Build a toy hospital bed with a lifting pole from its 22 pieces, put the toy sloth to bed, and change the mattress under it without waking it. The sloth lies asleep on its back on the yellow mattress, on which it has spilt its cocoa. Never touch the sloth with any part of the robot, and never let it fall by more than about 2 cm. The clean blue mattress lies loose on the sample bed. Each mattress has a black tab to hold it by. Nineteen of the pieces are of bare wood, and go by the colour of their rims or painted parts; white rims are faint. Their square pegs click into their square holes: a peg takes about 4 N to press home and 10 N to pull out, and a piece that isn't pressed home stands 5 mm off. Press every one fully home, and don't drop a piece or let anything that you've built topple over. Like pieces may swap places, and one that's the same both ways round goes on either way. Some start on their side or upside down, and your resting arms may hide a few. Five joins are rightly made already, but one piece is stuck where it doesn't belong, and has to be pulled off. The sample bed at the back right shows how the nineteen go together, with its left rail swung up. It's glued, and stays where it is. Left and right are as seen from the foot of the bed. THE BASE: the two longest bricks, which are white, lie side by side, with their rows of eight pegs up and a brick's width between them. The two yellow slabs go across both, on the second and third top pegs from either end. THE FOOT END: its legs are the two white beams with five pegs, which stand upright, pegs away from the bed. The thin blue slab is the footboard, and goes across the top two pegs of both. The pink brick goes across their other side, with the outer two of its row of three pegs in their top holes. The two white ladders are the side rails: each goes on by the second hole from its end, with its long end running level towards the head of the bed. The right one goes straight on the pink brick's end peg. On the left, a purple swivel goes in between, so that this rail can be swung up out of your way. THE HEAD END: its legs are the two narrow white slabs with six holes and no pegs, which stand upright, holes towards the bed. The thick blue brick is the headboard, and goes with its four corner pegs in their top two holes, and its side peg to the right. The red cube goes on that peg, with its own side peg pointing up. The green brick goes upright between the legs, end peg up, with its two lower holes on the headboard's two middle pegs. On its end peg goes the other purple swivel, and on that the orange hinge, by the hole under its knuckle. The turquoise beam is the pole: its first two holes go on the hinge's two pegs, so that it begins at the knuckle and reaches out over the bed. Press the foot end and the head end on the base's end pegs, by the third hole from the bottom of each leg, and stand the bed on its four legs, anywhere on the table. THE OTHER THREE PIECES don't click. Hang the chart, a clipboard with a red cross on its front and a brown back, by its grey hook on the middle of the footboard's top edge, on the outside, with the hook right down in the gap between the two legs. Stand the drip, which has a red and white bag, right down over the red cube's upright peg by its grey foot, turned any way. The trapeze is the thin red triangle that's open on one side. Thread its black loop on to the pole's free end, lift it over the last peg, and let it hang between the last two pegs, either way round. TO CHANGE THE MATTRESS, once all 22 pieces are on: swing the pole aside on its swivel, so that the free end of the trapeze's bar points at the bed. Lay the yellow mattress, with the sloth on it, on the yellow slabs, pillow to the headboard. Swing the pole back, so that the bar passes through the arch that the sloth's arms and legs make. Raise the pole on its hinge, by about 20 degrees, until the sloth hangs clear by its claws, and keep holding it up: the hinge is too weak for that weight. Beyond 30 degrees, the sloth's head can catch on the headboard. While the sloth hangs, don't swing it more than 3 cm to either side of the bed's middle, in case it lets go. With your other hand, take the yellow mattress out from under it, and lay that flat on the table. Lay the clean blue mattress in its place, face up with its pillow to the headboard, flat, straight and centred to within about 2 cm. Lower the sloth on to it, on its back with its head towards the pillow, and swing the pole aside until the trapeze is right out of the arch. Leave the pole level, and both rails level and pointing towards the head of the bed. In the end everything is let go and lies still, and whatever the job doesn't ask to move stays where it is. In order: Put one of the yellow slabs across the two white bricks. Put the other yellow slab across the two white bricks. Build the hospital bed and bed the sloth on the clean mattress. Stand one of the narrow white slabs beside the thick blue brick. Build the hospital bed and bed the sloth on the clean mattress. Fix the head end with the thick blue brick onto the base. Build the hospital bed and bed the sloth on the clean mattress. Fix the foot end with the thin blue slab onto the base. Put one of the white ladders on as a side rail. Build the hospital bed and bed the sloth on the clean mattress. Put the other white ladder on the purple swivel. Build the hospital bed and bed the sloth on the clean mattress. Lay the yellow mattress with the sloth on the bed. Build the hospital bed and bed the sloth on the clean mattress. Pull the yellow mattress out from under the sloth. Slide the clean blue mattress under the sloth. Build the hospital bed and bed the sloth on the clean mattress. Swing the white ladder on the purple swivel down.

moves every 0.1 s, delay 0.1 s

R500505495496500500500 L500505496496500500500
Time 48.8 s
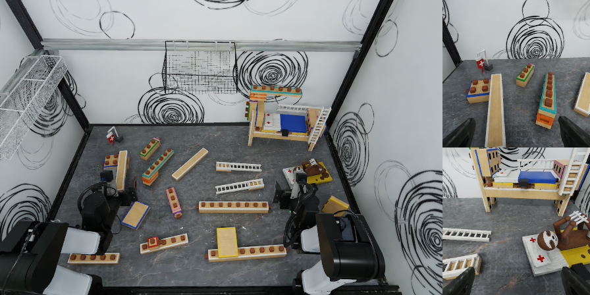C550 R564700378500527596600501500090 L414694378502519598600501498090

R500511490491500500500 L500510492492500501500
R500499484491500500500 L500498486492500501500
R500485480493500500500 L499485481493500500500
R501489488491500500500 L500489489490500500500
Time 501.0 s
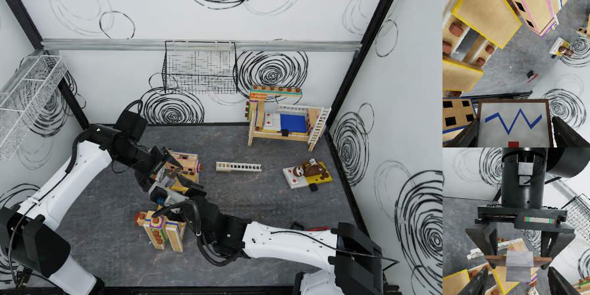C550 R466654349442516580560442556061 L466664359564577504562445556076

R494490500500498504500 L499496503
R494489500500498505500 L499496503
R494489500500498505500 L499496503
R494489500500499504500 L499496503
R494489500500499504500 L498496503
R494489500500499504500 L498496503
R494490500500499504500 L499496503
R494490500500499504500 L499496502
R494490500500498504500 L499496502
R494490501500498504500 L498496503
R494491500500498504500 L499496503
R494490500500499504500 L499496502
R494490500500499504500 L499496502
R494490500500499504500 L499496502
R494490500500499504500 L498497502
R494490500500499504500 L498496502
R494490500500498504500 L498497502
R494490500500498504500 L499496502
R493490500500498505500 L499496502
R493490499501497506500 L499497502
R493490499501497506500 L499497502
R493490499501497506500 L499497502
R494493499501498504500 L498497502
R495495500500498503500 L498497502
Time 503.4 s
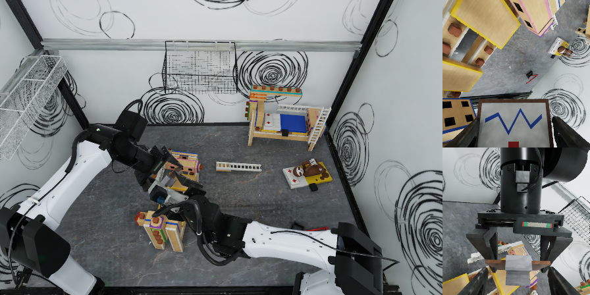C550 R465652348441514579561443556061 L466664359564576505562445556076

R495496500500498503500 L498497502
R495496500500498503500 L499497502
R495496500500499503500 L499497502
R495496499500499503500 L499497502
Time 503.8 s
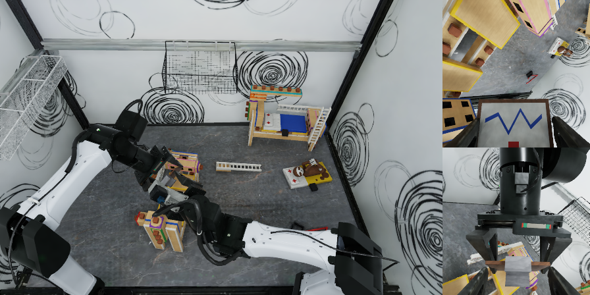C550 R465652349440514579561444556061 L466664359564576505562445556076

R495496499500499503500 L498497502
R495496500500499503500 L498497502
R495496500500498503500 L499497501
R495496500500498503500 L499497501
R495496499500498503500 L499497501
R495496499500499503500 L498497502
R495496499 L499497501
R496496500500499503500 L499497501
R496496500500499503500 L499497501
R495496500500498503500 L498497502
R495496499500498503500 L498497502
R495496500500498503500 L499497501
R495496499500499503500 L499497501
R495496499 L499497501
R495496499 L499497501
R496496500 L499497501
R496496500500498503500 L499497501
R496496500 L499497501
R496496500 L499497501
R496497499 L499497501
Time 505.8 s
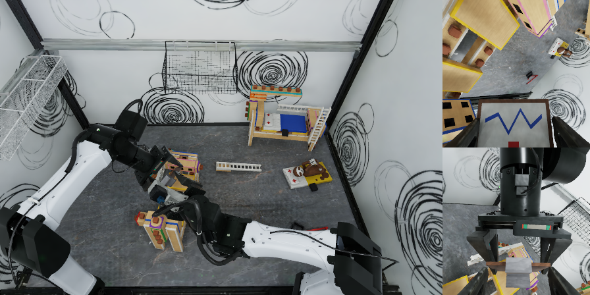C550 R465652349440513579561444556061 L466664360564577505562445556076

R496497499 L499497501
R497497499 L499497500
R497497500 L499498499
R497497500 L500498499
R497497499 L500498499
R497497499
R497497500
R497497500
R497497500
R497497500
R497497499
R497498500
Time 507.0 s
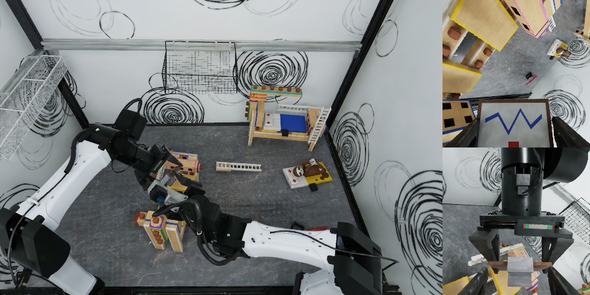C550 R464652348439513579561444556061 L466664360564577506562444555076

R498498500
R498498500
R499498500
R499498500
R499498500
R499498500
R499498500
R499498500
R499498500
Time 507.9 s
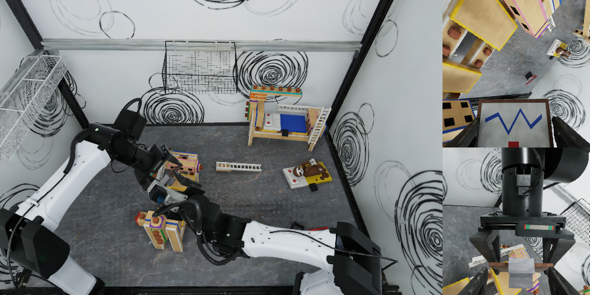C550 R464652348439513578561445557061 L466663360564577507562444555076

hold
hold
hold
R500498500
R500498500
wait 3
R500498500500500500460
R500498500500500500460
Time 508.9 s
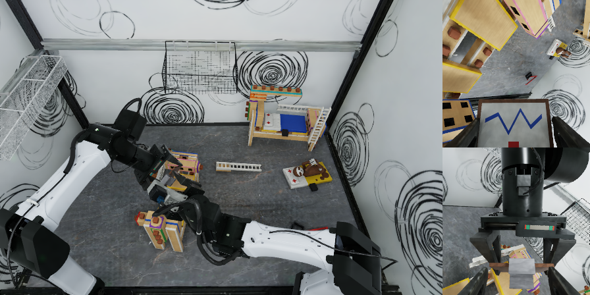C550 R464652348439513578561445557053 L466663360564577507562444555076

R500498500500500500460
R499500499500500500475
R499500499500500500475
R500500500500500500475
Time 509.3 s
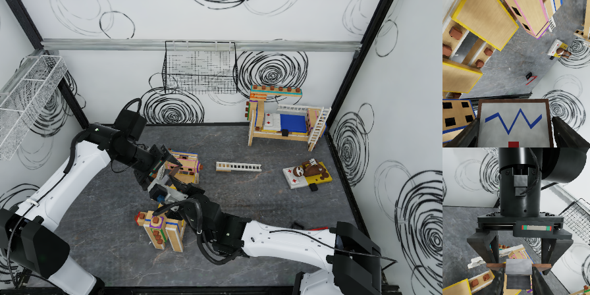C550 R464651349439512578562445557026 L465663360564577506562444555076

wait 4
L501500500500500500515
L500500500500500500515
L500500500500500500514
hold
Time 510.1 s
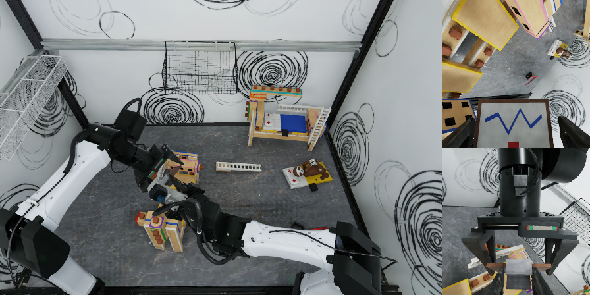C550 R464651349439512578562445557026 L465663360564577506562444555089

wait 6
L496497497499501501500
L493494494498501501500
L489488492498502501500
L485486491498502501500
L480485495502505502500
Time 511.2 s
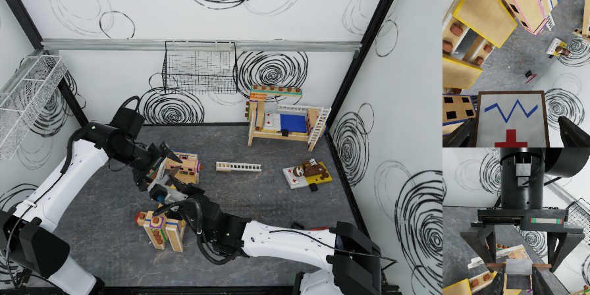C550 R464651349439512578562445557026 L464660359564577506562444555090

L478486499506507503500
L476497510513512505500
L476509520518516507500
R500502500499501499490 L474521527522520511500
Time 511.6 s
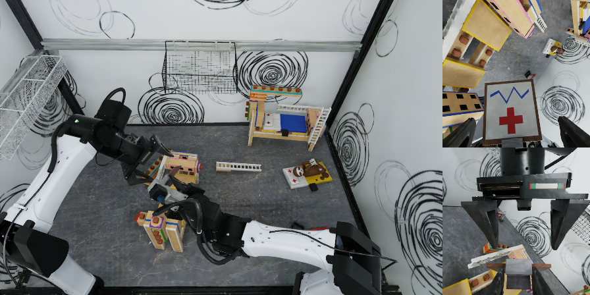C550 R464651349439512578562445557026 L458654361564576511565439546090

R501503500 L472529533524522513500
R499505508494505500490 L469536538526525516500
R497507516489508501490 L465542540526526517500
R495506528484513503490 L461546539525527519500
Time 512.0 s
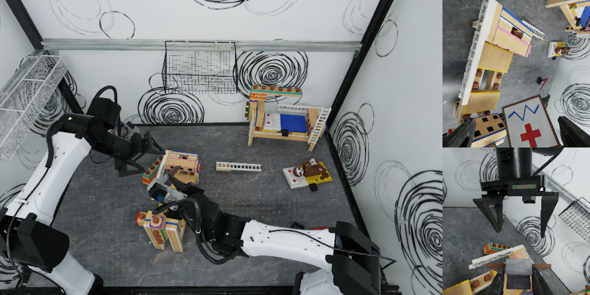C550 R463651349439513578563448557026 L449658369559578518576438518090

R496508536481518505490 L459547537525528520500
R499509544479523507490 L459546533523527520500
R501511548477527508490 L460545530520526520500
R506512551478529509490 L463541525516523518500
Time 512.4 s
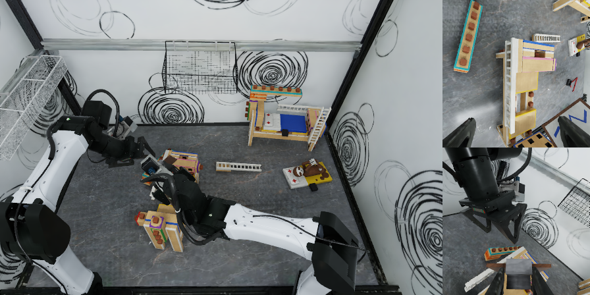C550 R458648361450521584576464554026 L437668379552582525586450486090

R510513552479531509490 L466539520513521516500
R517517550480532510490 L472535514508516513500
R521519548482533510490 L477532510505513511500
R528523545484533510490 L486526506501508507500
